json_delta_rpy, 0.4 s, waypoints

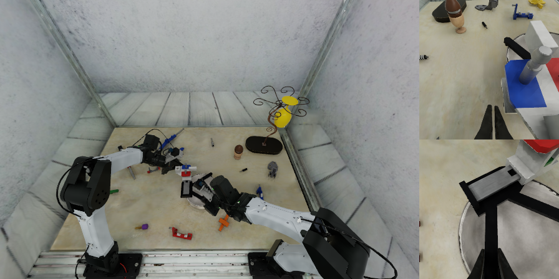R 223 -33 80, 35 60 -72, 86 -50 0, 15. L 381 77 93, 3 -86 -50, -100 -3 0, 0. Camera -55 -55 792, 66 -1 -75, -1 -100 0

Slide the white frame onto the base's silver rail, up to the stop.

{"right": {"rotation": {"roll": -0.1, "pitch": -0.1, "yaw": 0.0}, "grip": 0.00}, "left": {"position": {"x": 0.2, "y": 0.1, "z": 4.4}, "rotation": {"roll": -0.1, "pitch": -0.6, "yaw": 0.0}}}
